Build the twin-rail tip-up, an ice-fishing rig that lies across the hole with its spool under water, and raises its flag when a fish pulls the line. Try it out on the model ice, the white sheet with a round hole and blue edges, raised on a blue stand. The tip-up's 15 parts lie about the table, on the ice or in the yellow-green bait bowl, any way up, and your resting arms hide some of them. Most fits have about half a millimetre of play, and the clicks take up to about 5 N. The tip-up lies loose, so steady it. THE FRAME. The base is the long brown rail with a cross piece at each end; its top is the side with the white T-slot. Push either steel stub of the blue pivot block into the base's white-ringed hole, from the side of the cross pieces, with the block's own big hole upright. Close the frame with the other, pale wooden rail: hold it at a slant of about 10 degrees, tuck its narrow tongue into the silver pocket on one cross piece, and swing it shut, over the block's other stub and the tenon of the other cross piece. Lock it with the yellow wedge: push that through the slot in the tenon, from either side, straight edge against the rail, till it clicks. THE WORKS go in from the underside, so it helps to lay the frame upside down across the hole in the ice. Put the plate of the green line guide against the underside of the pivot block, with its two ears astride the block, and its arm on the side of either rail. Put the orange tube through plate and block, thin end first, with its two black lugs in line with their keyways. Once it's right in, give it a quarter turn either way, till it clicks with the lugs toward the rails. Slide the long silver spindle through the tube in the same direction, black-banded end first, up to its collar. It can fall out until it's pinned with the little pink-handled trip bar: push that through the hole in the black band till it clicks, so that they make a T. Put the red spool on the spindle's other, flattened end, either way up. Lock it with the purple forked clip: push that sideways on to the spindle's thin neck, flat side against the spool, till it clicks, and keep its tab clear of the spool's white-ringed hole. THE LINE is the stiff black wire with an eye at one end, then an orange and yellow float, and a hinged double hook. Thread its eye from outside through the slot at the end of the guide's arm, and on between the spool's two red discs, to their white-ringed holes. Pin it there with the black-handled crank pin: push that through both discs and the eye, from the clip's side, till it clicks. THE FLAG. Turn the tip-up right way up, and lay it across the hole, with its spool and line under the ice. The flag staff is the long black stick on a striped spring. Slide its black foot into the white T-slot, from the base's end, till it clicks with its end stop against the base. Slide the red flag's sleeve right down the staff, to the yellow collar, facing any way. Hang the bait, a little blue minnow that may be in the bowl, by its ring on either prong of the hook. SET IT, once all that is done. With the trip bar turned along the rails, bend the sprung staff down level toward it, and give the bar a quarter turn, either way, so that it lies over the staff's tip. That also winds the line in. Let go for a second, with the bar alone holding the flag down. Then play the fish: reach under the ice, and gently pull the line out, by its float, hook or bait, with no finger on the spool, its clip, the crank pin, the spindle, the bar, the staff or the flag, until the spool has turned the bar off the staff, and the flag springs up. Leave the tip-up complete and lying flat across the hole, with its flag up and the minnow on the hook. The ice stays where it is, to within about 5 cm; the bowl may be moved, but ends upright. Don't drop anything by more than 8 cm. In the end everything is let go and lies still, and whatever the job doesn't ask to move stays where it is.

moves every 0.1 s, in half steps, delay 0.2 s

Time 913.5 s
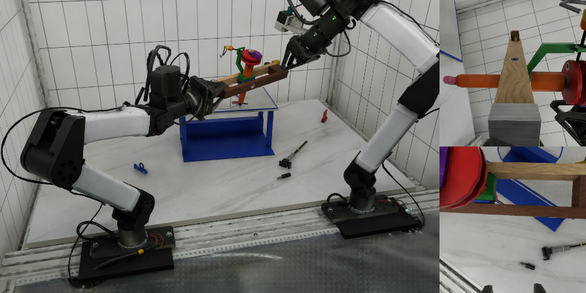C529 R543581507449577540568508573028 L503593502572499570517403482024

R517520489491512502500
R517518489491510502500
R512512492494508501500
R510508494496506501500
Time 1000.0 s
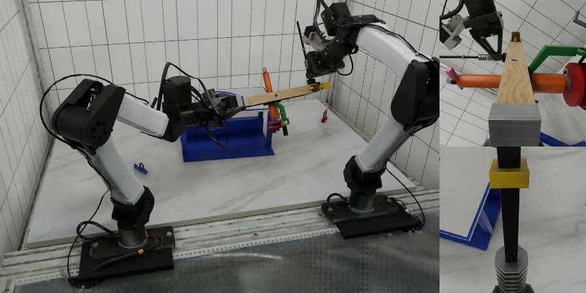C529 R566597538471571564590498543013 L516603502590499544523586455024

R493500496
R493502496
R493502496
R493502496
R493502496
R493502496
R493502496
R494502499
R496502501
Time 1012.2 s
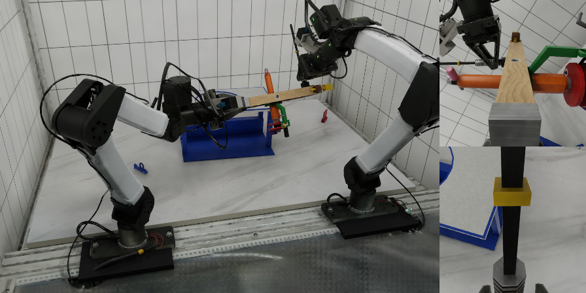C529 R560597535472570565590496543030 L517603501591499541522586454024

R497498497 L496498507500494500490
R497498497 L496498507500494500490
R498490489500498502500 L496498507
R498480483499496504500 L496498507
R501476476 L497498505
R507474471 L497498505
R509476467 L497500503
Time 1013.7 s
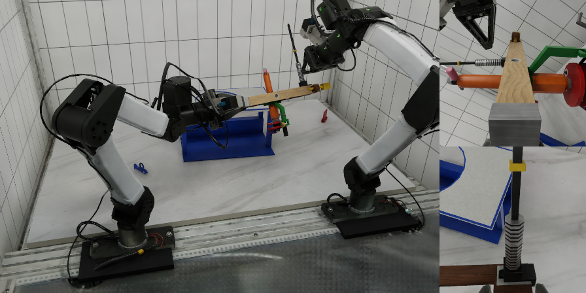C529 R562590529470570565589496545030 L516603502590499543523586454024

hold
hold
hold
L493496503503496503490
L486496507506490508490
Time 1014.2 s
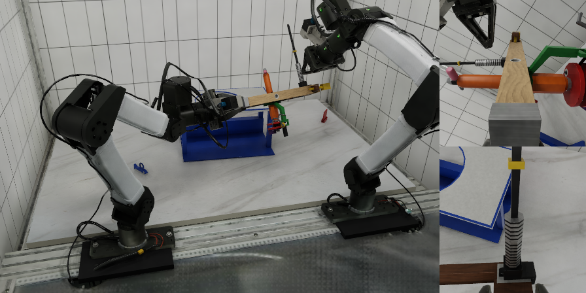C529 R562590528470570565589497545030 L516603502590499544523586454024

L479494512510486512490
L474494515513482517490
L465494519514478522490
L458494523515474526490
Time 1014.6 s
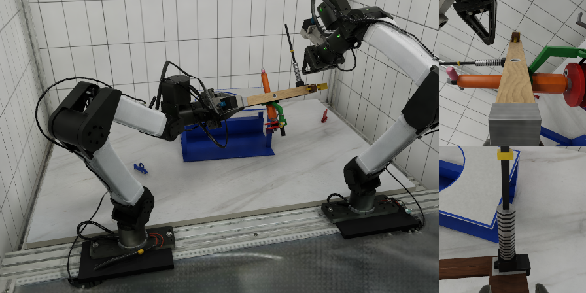C529 R562590528470570565589497545030 L514603502588502547522588457024

R509496498498498498500 L452494524516472528490
R518490494 L448496521515470532490
R527504516497494493505 L456492521517472533490
R530522541496490489505 L465486519518476531490
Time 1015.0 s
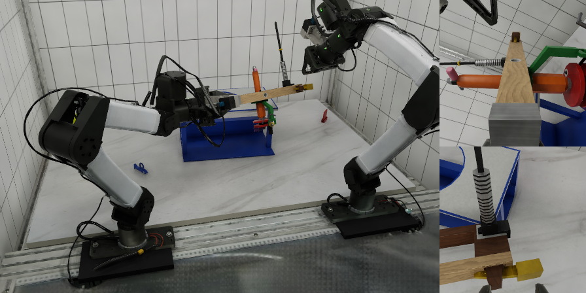C529 R563590528470570564589497545030 L509602504582507557517592464024

R522532546494486488500 L475486519517482524490
R512544556493480486506 L488472518520484519490
R510550564494476488506 L498458518523486515490
R516552573496476489500 L501440521528488512490
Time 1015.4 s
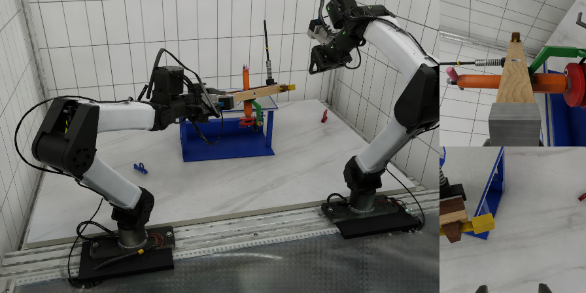C529 R569593534473574562589495545037 L503601507572514568508596473024

R508538557500480492500 L504442517525492508490
R506536557500478492506 L499434522524494503490
R513538562500478492506 L496432528523496499490
R521548572498480489500 L493424531525498497490
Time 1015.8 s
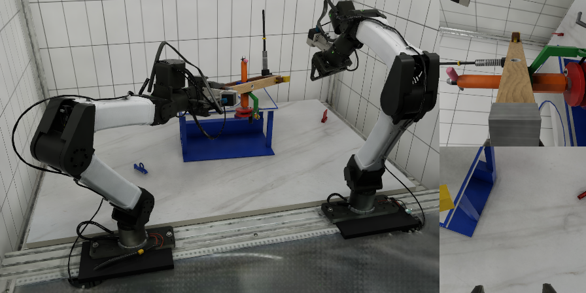C529 R573600542474578557586492550042 L502594509568510573504598482024

R515540559500482492500 L494436525521500497490
R514536558500482492506 L489448539519496498490
R519538562500480492506 L485460550519492498490
R527548574498482491500 L480464563518488500490
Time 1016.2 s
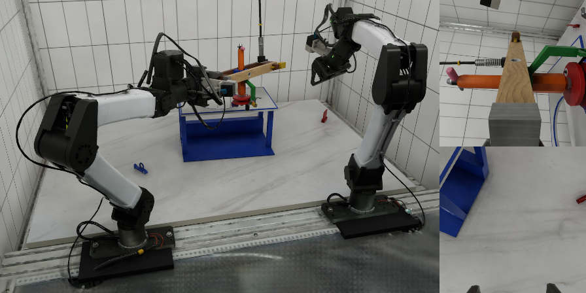C529 R576606551474581553583490555047 L500588513565506575505599487024

R519534562501484494500 L483466549518490500490
R517526561503482495506 L480466551518490500490
R520522566504482493506 L476464554521488499490
R526532577502482492500 L469466565520484500490
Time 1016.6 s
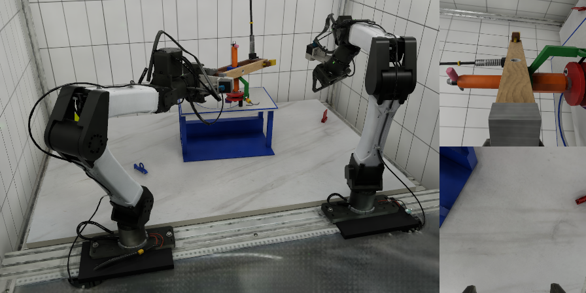C529 R580614558476585548580490559051 L497590520560508579504599487024

R519532560499484494500 L476466552520488500490
R520536558499484494505 L477468546520488500490
R523534563500484492505 L475468548520488500490
R530540574500482492500 L469470555520486500490
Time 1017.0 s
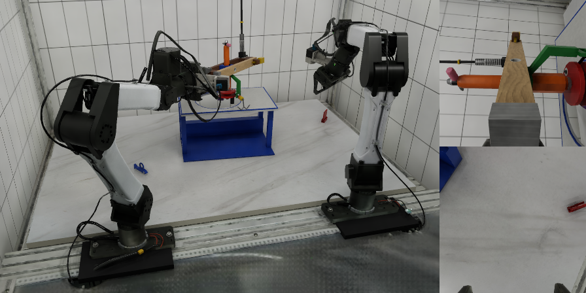C529 R584620567477586545576487564057 L493591528554508584503599489024

R524536559499486494500 L476468544518488500490
R525540555497486493506 L475468539518490500490
R524538559497484493506 L476466536520490500490
R531544573496484491500 L474466541520490502490
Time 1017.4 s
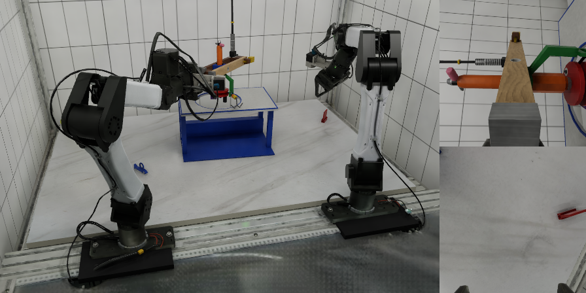C529 R588626577478588542572485568062 L488593534548508588502599490024

R528544549494488492500 L480466534518492502490
R527552543490486492500 L483468531518494502490
R531552544490486492500 L483468529518494502490
R540556560490486490500 L480470532518492502490
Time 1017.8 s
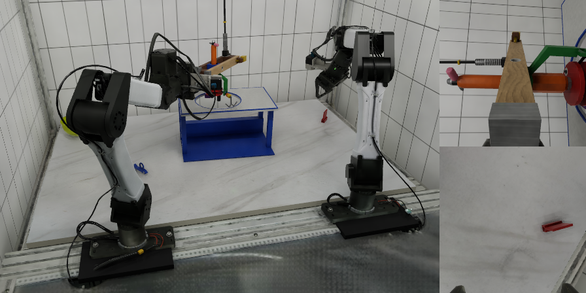C529 R591631587479589540567483572065 L485594539543508590502600491024

R534554538488490491500 L484468527516494500490
R534562532486488489500 L489466520516496500490
R532558532486488489500 L495462513516498500490
R534558540488488489500 L499462512516500500490
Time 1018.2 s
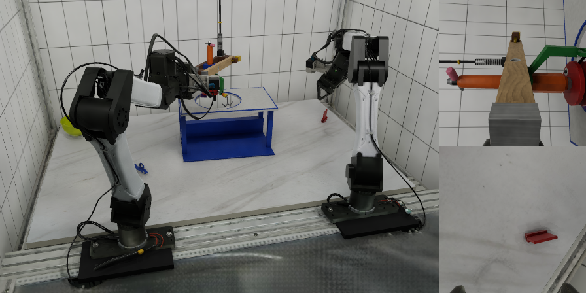C529 R595637597481591538563482576065 L482595541541508591501600491024

R535562535486490491500 L499462512516500500490
R532560520483490492500 L499464512516500500490
R526554512483492492500 L499464512516500500490
R522546503485492495500 L500466510516500500490
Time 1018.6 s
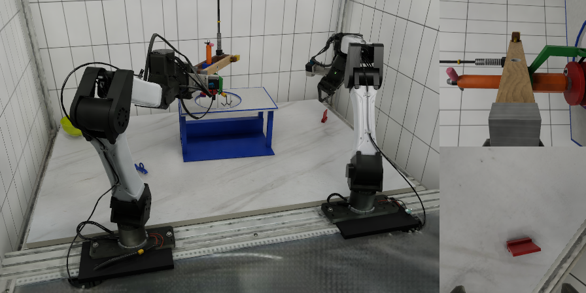C529 R599642606484592536559479578065 L482595541540507591501600492024

R519544498485494495500 L500466510516500500490
R519542496486494497500 L500468510514500501490
R519544496486496497500 L500468510514500501490
R519544496486496497500 L500470510514500501490
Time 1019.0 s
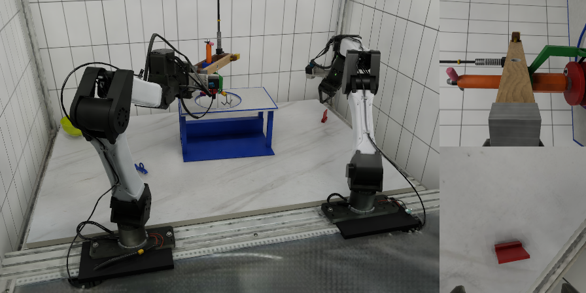C529 R600644609485593535556479580065 L482594541540506591501600493024

R519544496486496497500 L500470510514500501490
R519544496486496497500 L500470510515500499490
R517542489486496497500 L500470510515500499490
R514540483486498499500 L500470510515500499490
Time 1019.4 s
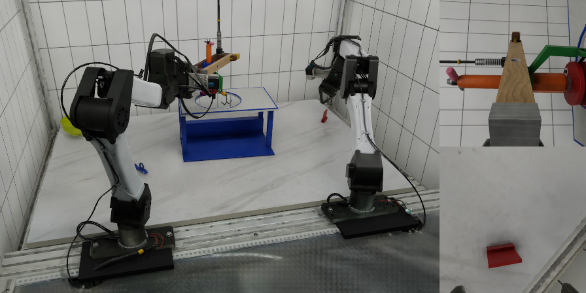C529 R602645612486593535555478581065 L482594541540506591501600493024

R513538480486498499500 L500470510515500499490
R512536482486498499500 L500470510512500501490
R512534482488498499500 L500472508512500501490
R512532484488498499500 L500474508512500501490
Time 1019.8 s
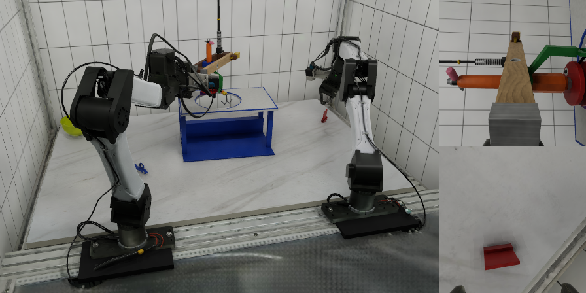C529 R602646612486593534554479581065 L482594542540505591501600494024

R511534486488498499500 L498478508510500500490
R513530489490498500500 L498478508510500500490
R513532489490498500500 L498478508510500500490
R511536486488498499500 L498478508510500500490
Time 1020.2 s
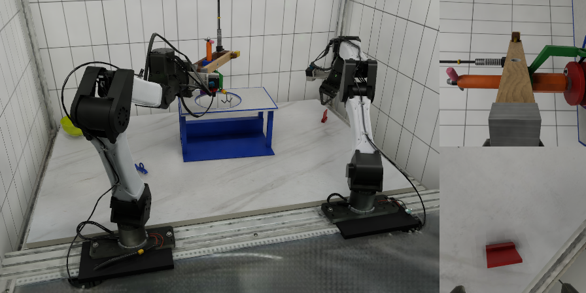C529 R602646611486593533554479581065 L482593542540505591501600494024

R511536486487498501500 L498478508510500500490
R511536486490498500500 L498478508510500500490
R511536486490498500500 L498478508510500500490
R511534486490498500500 L499478506508500500490
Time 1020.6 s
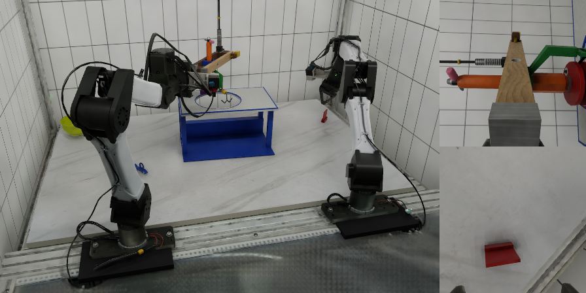C529 R602646611486593533554479582065 L482593542540504591501600495024

R512506494 L500482502506500499490
R513500499 L500488500
R513500497 L500496498
R511500496 L502498498
